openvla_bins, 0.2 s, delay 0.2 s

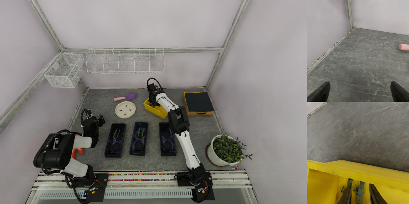R 21 1 1073, 4 17 98, 90 42 -11, 29. L -429 111 919, -39 -48 79, 92 -29 27, 92. Camera 877, -1 -63 -78

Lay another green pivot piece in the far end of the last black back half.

128 128 128 128 128 128 79 128 128 128 128 128 128 255
